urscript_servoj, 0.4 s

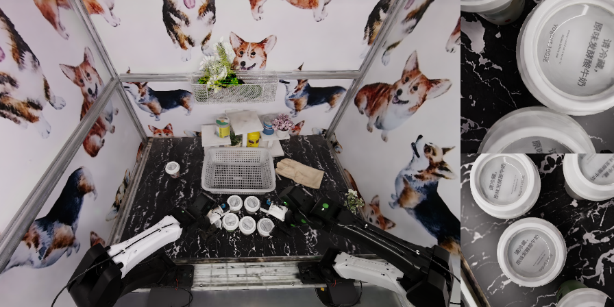R joints 44 60 46 -52 -7 -14, 153 -119 139, 20 38 -90, 88 -47 0, 90. L joints -40 65 34 -35 7 17, 172 129 73, 22 -35 -91, -85 -53 0, 77. Camera -114 58 882, 64 -1 -77, -2 -100 -1
servoj([0.7751, 1.0428, 0.8034, -0.9101, -0.1165, -0.2524]) # right
rq_move(0) # right
servoj([-0.6955, 1.1374, 0.5878, -0.6084, 0.1260, 0.2892]) # left
rq_move(38) # left

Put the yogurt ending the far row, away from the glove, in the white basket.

servoj([0.7760, 1.0503, 0.8243, -0.9427, -0.1210, -0.2620]) # right
servoj([-0.6494, 1.1382, 0.6620, -0.7450, 0.1486, 0.3528]) # left
rq_move(70) # left
